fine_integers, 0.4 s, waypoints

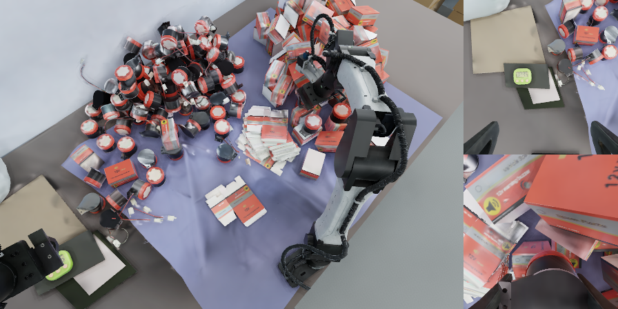R 363 -474 119, 31 -2 -95, -5 -100 1, 64. L 278 279 299, 46 1 -89, 0 -100 -2, 94. Camera 54 0 800, 37 -23 -90, -53 -85 0
36301,-47410,11890,30846,-779,4979,6374,27837,27922,29916,-30385,64,-7380,9399

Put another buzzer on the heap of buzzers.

35700,-47092,16021,30944,-793,4717,5778,27833,27914,29928,-30387,67,-7386,9400
